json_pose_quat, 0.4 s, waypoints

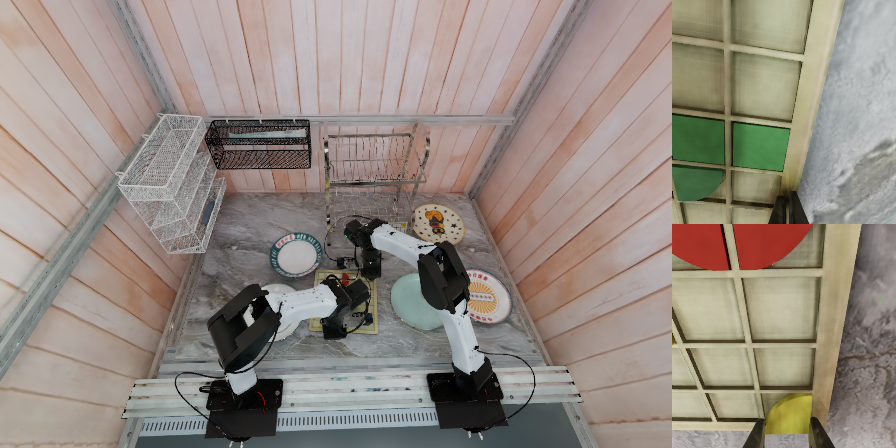R 346 -81 22, -4 -13 -99, 99 -12 -2, 23. L 164 60 18, 0 2 -100, -100 -6 0, 2. Camera -107 68 892, 62 -3 -78, -3 -100 1
{"right": {"position": [0.346, -0.081, 0.022], "rotation": [0.035, 0.745, 0.664, -0.057], "gripper": 0.023}, "left": {"position": [0.164, 0.060, 0.018], "rotation": [0.007, -0.727, 0.686, 0.005], "gripper": 0.002}}

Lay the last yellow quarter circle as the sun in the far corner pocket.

{"right": {"position": [0.346, -0.081, 0.023], "rotation": [0.033, 0.746, 0.663, -0.058], "gripper": 0.036}, "left": {"position": [0.163, 0.061, 0.004], "rotation": [0.007, -0.728, 0.686, 0.008], "gripper": 0.001}}
